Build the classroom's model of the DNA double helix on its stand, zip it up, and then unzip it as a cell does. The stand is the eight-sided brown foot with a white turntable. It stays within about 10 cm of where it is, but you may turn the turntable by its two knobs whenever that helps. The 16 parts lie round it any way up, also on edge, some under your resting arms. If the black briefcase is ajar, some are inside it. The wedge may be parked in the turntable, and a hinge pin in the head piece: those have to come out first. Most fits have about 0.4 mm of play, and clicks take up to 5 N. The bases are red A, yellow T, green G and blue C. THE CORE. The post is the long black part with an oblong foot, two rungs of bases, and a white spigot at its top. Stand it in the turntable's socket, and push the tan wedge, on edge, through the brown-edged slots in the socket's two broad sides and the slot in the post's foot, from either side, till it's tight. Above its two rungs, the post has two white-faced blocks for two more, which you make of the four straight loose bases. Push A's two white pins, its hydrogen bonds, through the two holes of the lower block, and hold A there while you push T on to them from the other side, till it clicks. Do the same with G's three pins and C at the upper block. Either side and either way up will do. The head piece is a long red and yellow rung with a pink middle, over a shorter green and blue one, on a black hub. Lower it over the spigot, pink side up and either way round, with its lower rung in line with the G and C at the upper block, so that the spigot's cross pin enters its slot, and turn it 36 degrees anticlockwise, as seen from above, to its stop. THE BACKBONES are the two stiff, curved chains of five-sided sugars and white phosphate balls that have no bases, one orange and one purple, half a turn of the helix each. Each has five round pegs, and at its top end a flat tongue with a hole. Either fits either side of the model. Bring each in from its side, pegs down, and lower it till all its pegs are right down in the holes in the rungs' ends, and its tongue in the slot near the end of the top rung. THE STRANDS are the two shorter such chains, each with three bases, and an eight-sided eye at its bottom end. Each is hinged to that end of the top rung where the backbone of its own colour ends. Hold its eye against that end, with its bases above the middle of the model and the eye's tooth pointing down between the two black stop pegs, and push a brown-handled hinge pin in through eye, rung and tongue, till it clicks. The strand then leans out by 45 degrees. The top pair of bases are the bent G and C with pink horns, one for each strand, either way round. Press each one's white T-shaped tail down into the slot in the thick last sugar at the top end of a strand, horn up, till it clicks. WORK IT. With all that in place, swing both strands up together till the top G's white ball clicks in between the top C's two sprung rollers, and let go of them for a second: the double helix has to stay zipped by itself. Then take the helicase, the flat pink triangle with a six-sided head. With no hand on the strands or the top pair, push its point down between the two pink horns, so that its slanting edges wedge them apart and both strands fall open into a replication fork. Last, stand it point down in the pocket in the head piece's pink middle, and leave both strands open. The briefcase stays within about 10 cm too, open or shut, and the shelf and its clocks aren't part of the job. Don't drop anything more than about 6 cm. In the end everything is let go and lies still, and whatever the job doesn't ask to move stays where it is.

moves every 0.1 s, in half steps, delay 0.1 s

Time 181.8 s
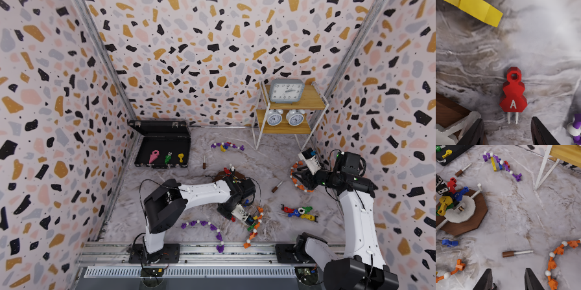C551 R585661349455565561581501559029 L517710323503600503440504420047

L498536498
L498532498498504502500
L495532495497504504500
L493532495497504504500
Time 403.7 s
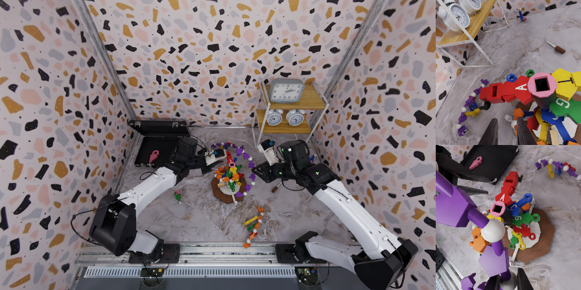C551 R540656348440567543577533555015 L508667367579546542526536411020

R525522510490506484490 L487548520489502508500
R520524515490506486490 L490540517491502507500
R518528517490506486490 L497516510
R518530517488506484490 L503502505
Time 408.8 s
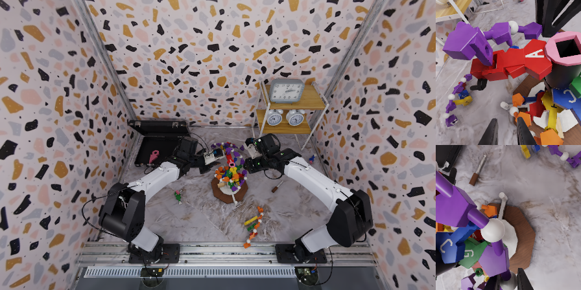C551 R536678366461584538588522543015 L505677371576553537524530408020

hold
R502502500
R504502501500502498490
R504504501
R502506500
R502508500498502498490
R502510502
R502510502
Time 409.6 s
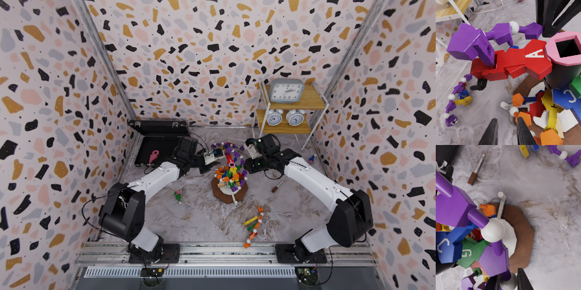C551 R537678366461584538588521543015 L505677371576553537524530408020

R502512502496500499490
R500514502
R500516502
R500518502496500497490
R502520502
R500518502
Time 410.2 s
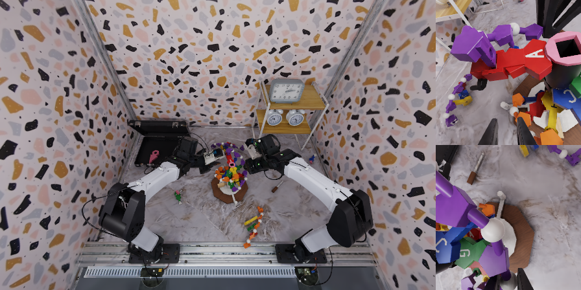C551 R537679366461584538588521543015 L505677371576553537524530408020

R500518502
R500516502
R500516502
R500514502
R500514502
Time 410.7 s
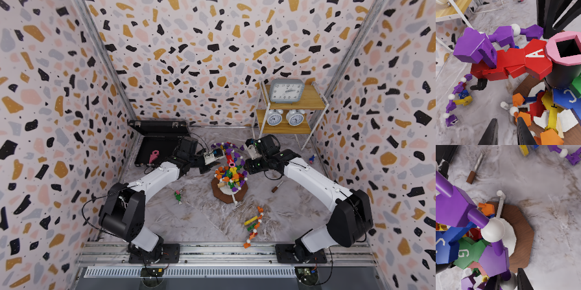C551 R537679366462584538588521543015 L505677371576553538524530408020

R500512502
R500510500
R500504500
hold
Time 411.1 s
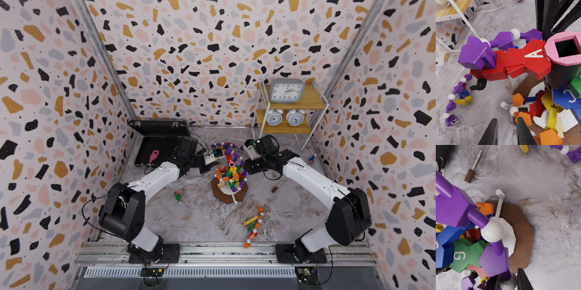C551 R537681366462585537588521542015 L505677371576553538524530408020

hold
R503510496498500498490
R505518495
R507522495496500497490
R507522493494500497490
R509522491495500495490
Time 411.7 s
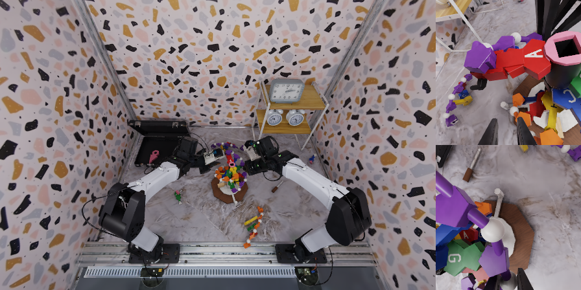C551 R537682366462585537588521542015 L505677371576553538524530408020

R510522489495500495490
R512522488493500493490
R514526484491500493490
R514526486491500493490
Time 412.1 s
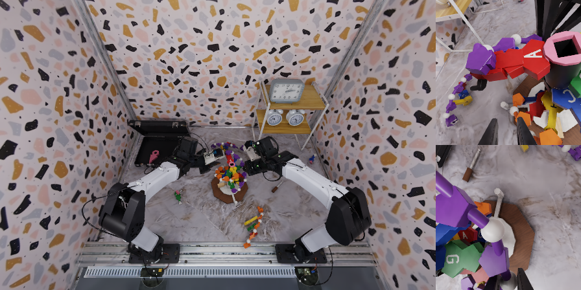C551 R537683366462585537588522542015 L505677371576553538524530408020

R514526486491500493490
R512524486491500493490
R512524484491500493490
R512524486491500493490
R512524486491500493490
R512524486491500493490
R512524486491500491490
R512522486493500491490
R510522485493500491490
R512522488493500493490
R512522488493500493490
R512522488493500491490
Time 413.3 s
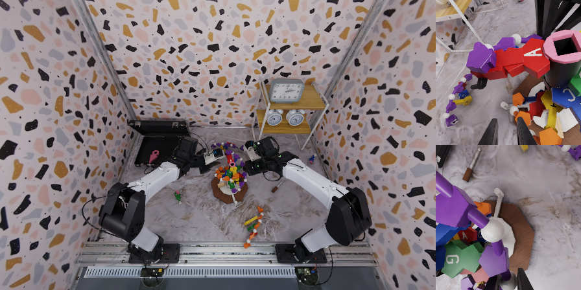C551 R537683366461584537588522542015 L505677371576553538524530408020

R510522487491500491490
R512522488491500491490
R512522488493500491490
R510520489493500493490
R510520489493500493490
R512520490493500493490
R510520489493500493490
R510520489493500493490
R510520489493500493490
R510520489493500493490
R510520489493500493490
R508520489493500493490
R510520489493500493490
R505510495497500495490
R500500500500500500490
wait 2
R500502498498500500516
R500502498498500500516
R500500498500500500513
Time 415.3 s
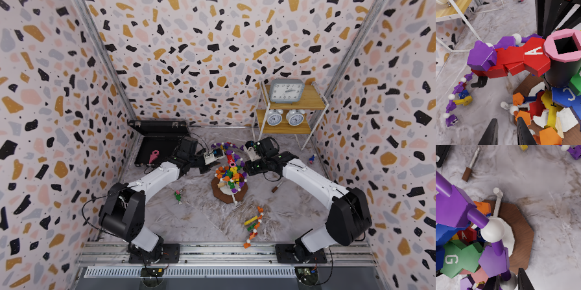C551 R537684366462585537588521542023 L505677371576553538524530408020

R496488501
R496490501
R496490501
R503478494505500505500 L465504491488494502500
R510468487509500505500 L428506483477486505500
R512460484511500508500 L386492475469476504500
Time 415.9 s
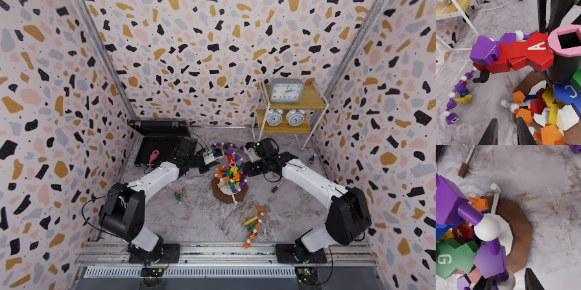C551 R538685365463586536589521541029 L503677372574555538526528408020

R512452484513500508500 L368474463469470502500
R512444490517500509500 L364462446470468498500
R515438492519498507500 L370464435468466495500
R511448481518488501500 L376470419467466493500
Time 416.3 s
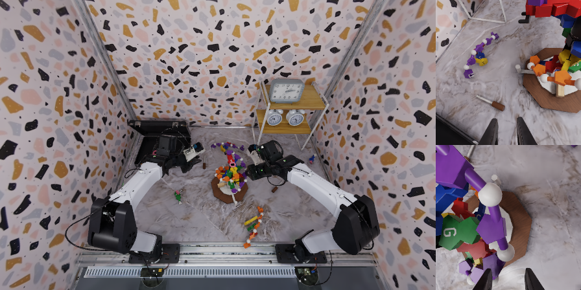C551 R541682360463585537588521542029 L479673371565560547545519413020

R504458472515478492500 L384474408465464491500
R495470467512472488500 L395470402469462488500
R491472464510468487500 L405466399476462486500
R485468463512466490500 L426468409482466487500
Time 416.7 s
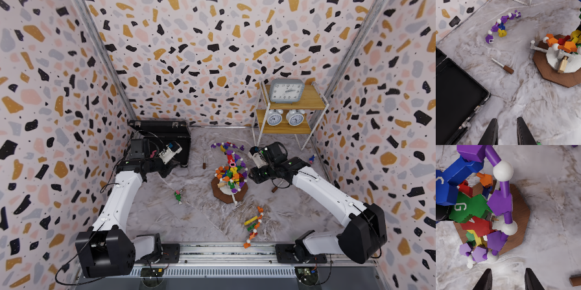C551 R543681355464587534585515550029 L457667362553564556566510426020

R485460465513466492500 L445472419486470488500
R483454475517472496500 L469482433488478488500
R482454483516476498500 L480488443490482488500
R483454491516480500500 L498494459492492489500
